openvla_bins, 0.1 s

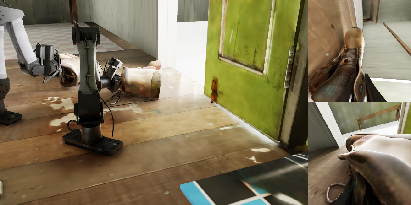R -143 -106 1400, 74 -15 65, 63 50 -60, 19. L -470 -192 1449, -3 -25 97, 7 -97 -25, 21. Camera 493, 0 -93 -38

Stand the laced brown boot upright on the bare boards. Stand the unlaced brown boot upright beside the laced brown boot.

128 128 128 128 128 128 0 128 128 128 128 128 128 0
